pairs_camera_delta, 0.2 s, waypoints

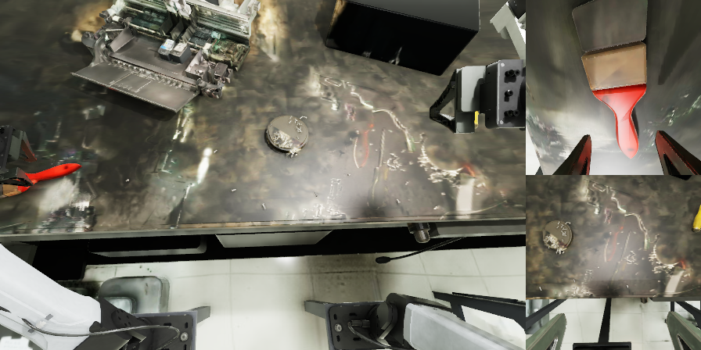R 274 -84 341, -3 -4 100, 100 -2 3, 92. L -509 -10 564, 2 43 90, -25 -87 42, 60. Camera 568, 3 -41 -91

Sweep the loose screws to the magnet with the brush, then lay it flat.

R: position x=+0 y=+0 z=+0 | L: position x=-11 y=-6 z=-13 rotation rx=+1.1 ry=+12.7 rz=+24.4 grip=+12
